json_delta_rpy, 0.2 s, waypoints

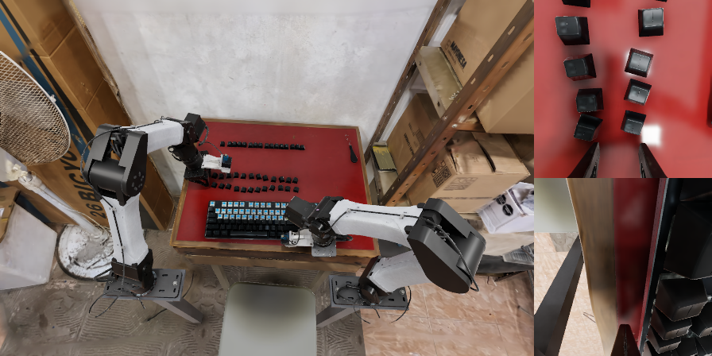R 129 -192 19, 12 -19 -97, 99 0 12, 0. L 341 186 16, -5 -25 -97, -100 1 5, 35. Camera -164 -16 843, 53 0 -85, 3 -100 2

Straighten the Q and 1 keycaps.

{"left": {"position": {"x": 4.4, "y": -7.6, "z": 0.1}, "rotation": {"roll": 0.9, "pitch": -1.7, "yaw": 1.4}, "grip": 0.36}}
